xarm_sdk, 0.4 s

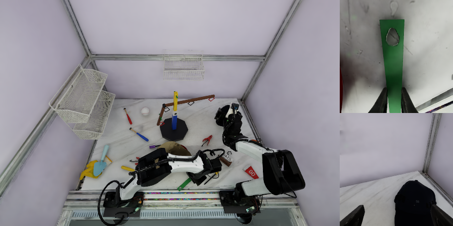R 435 -293 212, 96 -24 -17, -25 -97 -5, 92. L 108 -69 14, 7 7 -100, -80 -60 -10, 20. Camera -130 74 885, 64 -2 -77, -1 -100 1
right.set_servo_cartesian([435.3, -293.4, 212.5, -163.1, -80.0, -31.4])
right.set_gripper_position(850)
left.set_servo_cartesian([108.4, -68.6, 14.3, -174.4, 0.5, -53.2])
left.set_gripper_position(181)

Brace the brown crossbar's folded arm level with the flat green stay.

right.set_servo_cartesian([435.3, -293.4, 212.6, -163.0, -80.0, -31.5])
left.set_servo_cartesian([108.5, -64.8, 28.6, -173.6, 0.8, -53.2])
left.set_gripper_position(59)
